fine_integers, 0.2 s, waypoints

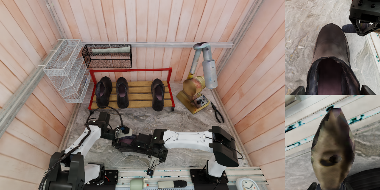R 83 -13 65, -8 -5 -100, 40 91 -7, 33. L 171 142 119, -3 -84 -54, -100 4 0, 68. Camera -120 78 871, 64 -2 -77, -1 -100 1
8331,-1294,6452,-6354,-30071,938,3293,17131,14233,11914,15837,-16406,8590,6803

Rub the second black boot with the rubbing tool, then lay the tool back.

9247,2522,6966,-6089,-30650,-991,0,17472,14437,11620,16014,-16558,8689,2774
